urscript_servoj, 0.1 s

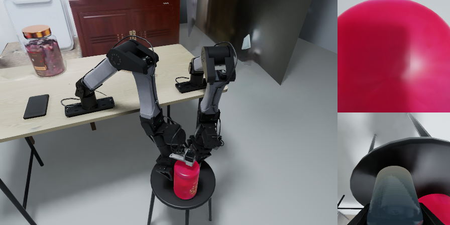R joints 165 147 41 20 13 -108, -230 -151 -225, -1 24 -97, -100 -3 0, 65. L joints -139 140 57 19 0 -2, -303 -23 -170, -31 -28 -91, -67 74 0, 92. Camera -816 203 565, 74 -28 -62, -35 -94 0
servoj([2.8715, 2.5587, 0.7201, 0.3522, 0.2321, -1.8903]) # right
rq_move(76) # right
servoj([-2.4180, 2.4486, 0.9876, 0.3266, -0.0033, -0.0268]) # left
rq_move(0) # left

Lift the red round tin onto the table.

servoj([2.9174, 2.3831, 0.6508, 0.2365, 0.2333, -1.8492]) # right
rq_move(102) # right
